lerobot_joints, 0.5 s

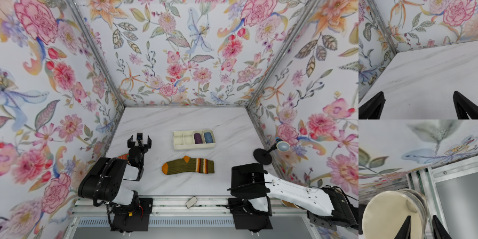R joints -107 49 45 -57 -14 5, -24 -518 147, 10 -52 -85, -93 25 -26, 29. L joints -6 90 10 73 -15 12, 357 314 116, 98 17 -13, 13 -96 -25, 92. Camera -60 60 797, 64 0 -77, 0 -100 0
{"right_j1.pos": -107.5, "right_j2.pos": 49.4, "right_j3.pos": 45.1, "right_j4.pos": -57.0, "right_j5.pos": -14.4, "right_j6.pos": 4.9, "right_grip.pos": 32, "left_j1.pos": -5.6, "left_j2.pos": 90.2, "left_j3.pos": 9.6, "left_j4.pos": 72.6, "left_j5.pos": -15.4, "left_j6.pos": 11.9, "left_grip.pos": 100}

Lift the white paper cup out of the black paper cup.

{"right_j1.pos": -106.8, "right_j2.pos": 49.6, "right_j3.pos": 44.5, "right_j4.pos": -56.2, "right_j5.pos": -13.6, "right_j6.pos": 6.3, "right_grip.pos": 20, "left_j1.pos": -5.6, "left_j2.pos": 90.2, "left_j3.pos": 9.6, "left_j4.pos": 72.6, "left_j5.pos": -15.4, "left_j6.pos": 11.9, "left_grip.pos": 100}
